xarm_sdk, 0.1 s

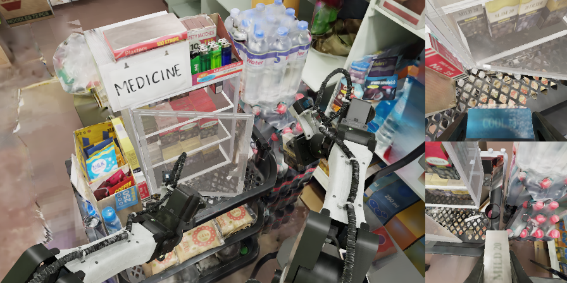R 307 -367 216, 72 16 -68, 22 -98 -1, 23. L 298 -34 80, 70 -13 -70, -20 -98 -2, 70. Camera -127 -4 855, 60 -20 -77, -30 -95 1
right.set_servo_cartesian([307.3, -366.5, 216.2, -179.4, -47.3, 12.1])
right.set_gripper_position(207)
left.set_servo_cartesian([297.6, -33.9, 80.1, -178.7, -45.8, -12.4])
left.set_gripper_position(637)

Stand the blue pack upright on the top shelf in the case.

right.set_servo_cartesian([277.3, -384.9, 191.0, -177.2, -39.2, 2.4])
right.set_gripper_position(173)
left.set_gripper_position(588)
